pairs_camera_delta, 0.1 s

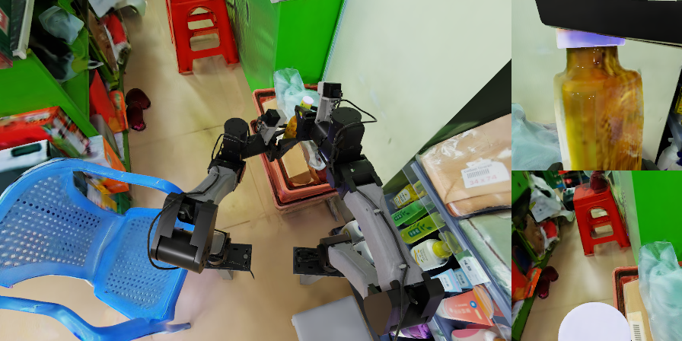R 123 -159 723, -34 -69 64, 92 -12 36, 27. L 103 -103 791, 92 -30 24, 38 80 -47, 47. Camera 881, 1 -47 -88

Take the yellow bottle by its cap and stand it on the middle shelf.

R: position x=+1 y=+1 z=+2 rotation rx=-0.1 ry=+0.2 rz=+0.4 grip=-27 | L: position x=+1 y=+0 z=-2 rotation rx=+0.8 ry=+0.1 rz=+0.5 grip=+41
